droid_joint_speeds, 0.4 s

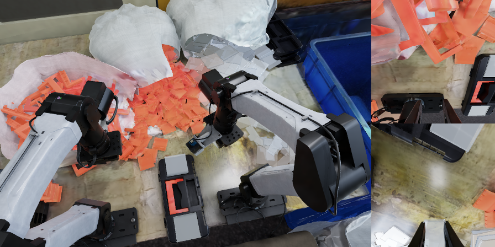R joints 19 72 48 -68 -4 -95, 164 -150 86, -7 6 -100, 91 40 -4, 26. L joints -21 65 54 -80 1 -22, 149 161 134, -1 -1 -100, 2 -100 1, 29. Camera -121 1 739, 49 -9 -87, -19 -98 0

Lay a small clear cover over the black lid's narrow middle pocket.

[0.65, -0.22, -0.14, 0.01, 0.04, -0.06, 0.84, -0.01, -0.01, 0.00, 0.00, -0.01, -0.01, 0.70]
